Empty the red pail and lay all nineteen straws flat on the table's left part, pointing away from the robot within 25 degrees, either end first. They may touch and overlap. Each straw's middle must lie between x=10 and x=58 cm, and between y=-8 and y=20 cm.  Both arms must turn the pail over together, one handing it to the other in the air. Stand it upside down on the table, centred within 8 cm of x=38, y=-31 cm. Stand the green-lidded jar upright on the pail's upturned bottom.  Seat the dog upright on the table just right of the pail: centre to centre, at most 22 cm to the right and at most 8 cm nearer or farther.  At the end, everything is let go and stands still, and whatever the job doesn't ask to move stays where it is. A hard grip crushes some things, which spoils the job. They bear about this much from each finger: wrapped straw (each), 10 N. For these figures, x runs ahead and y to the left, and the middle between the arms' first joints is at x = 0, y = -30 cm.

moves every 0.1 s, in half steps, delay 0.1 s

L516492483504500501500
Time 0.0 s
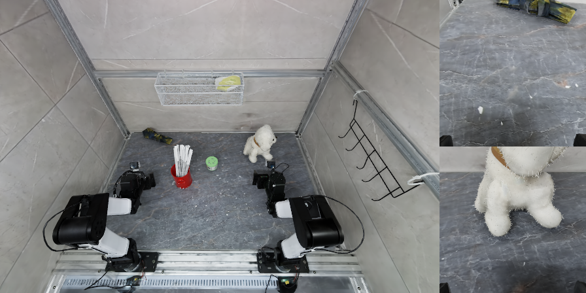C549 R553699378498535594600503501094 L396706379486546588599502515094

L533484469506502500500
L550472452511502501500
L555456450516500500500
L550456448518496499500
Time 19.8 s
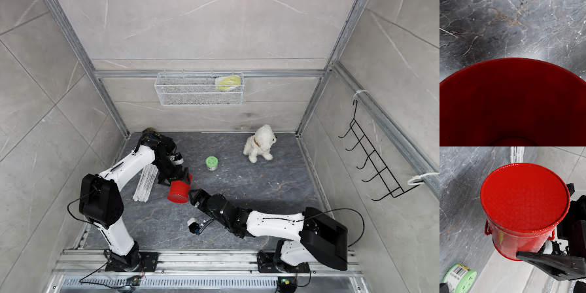C549 R472682336433539563452412503094 L451690355536592486592462490093

L543494524506500482490
L539494521504500484490
L534494520504500484490
L534494518504500484490
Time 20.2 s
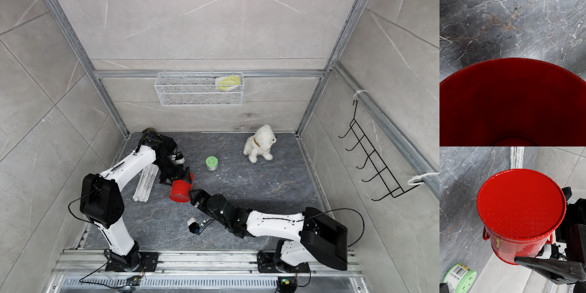C549 R472682336433539563452412503094 L452690355537592487592461490093

L534494518504500484490
L533496516502502485490
L531496517503502487490
L531496515503502487490
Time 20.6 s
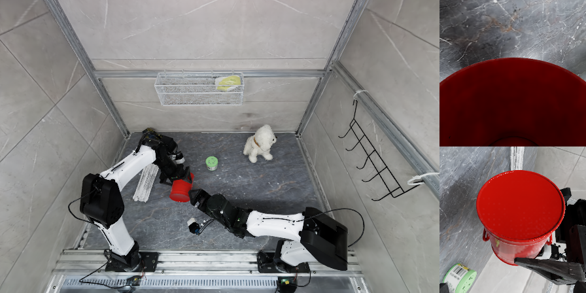C549 R472682336433539563452412503094 L452690356538592488592461490093

L531496517503502487490
L531496515503502487490
L531496515503502487490
L531496515503502487490
L531496517503502487490
L531496517503502487490
L527496516503502487490
L524494514503500489490
L522494513503500489490
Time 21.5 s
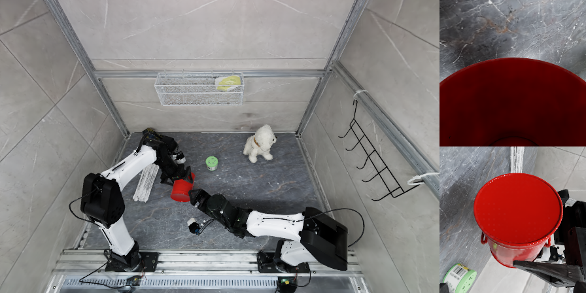C549 R472682336433539563452412503094 L453690356539591487591460490093

L522494513501500489490
L522496513502500491490
L520496511502500491490
L520496513502500491490
L520496513502502491490
L520496511502502491490
L520496511502502491490
L520496511502502491490
L520496511502500491490
R487504512 L520496511502500491490
R474510521 L520496511502502491490
R459514533 L520496511502502491490
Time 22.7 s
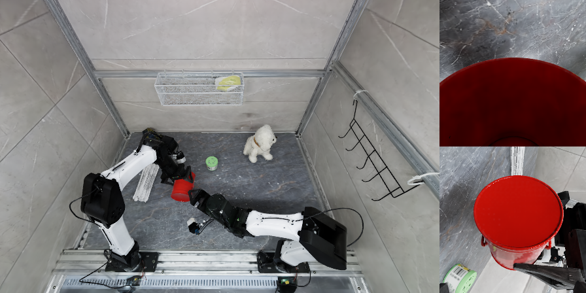C549 R471683337433540563451413503094 L454690356540591488591459490093

R454510537 L520496511502502491490
R461502533503500505500 L520496511502502491490
R469496533504500507500 L520496511502502491490
R475494529504500507500 L520496511502500491490
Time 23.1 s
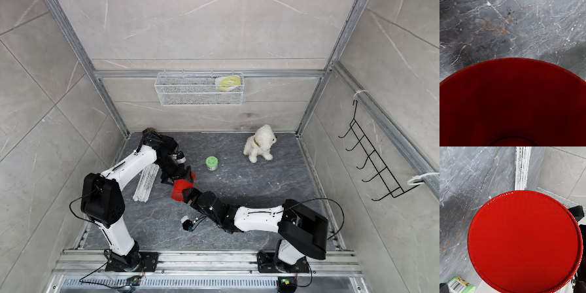C549 R464687341434542562449414504094 L454690356540591488591459490093

R478496528503500505500 L517496510502500491490
R481498523 L512496507502500493490
R485498522 L510498506
R487498522 L508498506
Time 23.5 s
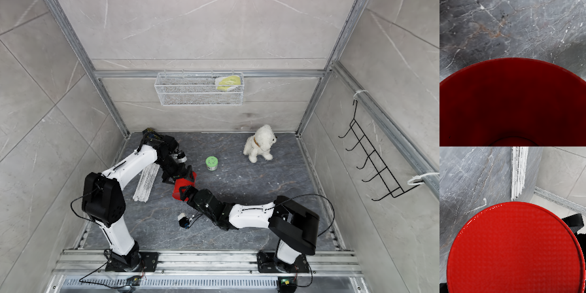C549 R460688344433541563450413503094 L455690357542590488590457490093

R491498521 L507498504
R490500519 L507498504
R490500519 L507498504
R492498517 L507498504
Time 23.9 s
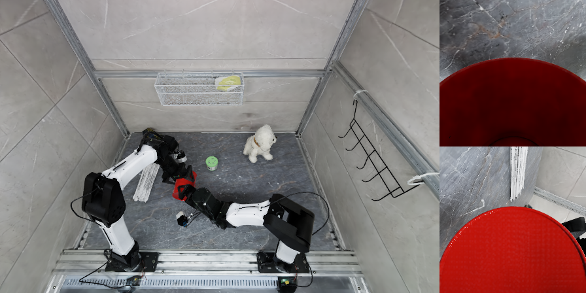C549 R459689345433540563450413503094 L455690357542590488590457490093

R497496513 L507498504
R501496510 L507498504
R501496510 L507498502
R501496510 L505500503
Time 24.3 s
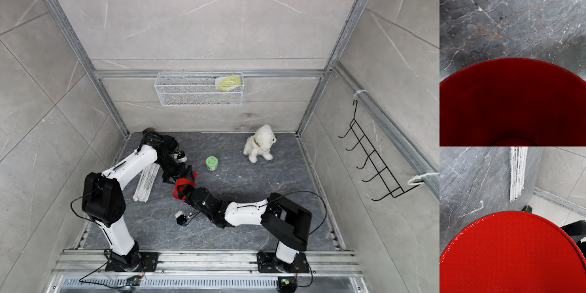C549 R458689346433540563450413503094 L456690357542590488589456490093

R500496508 L505500503
R500494508
R500494508
R500494508
R500494508
R500494508
R500494508
R499494504
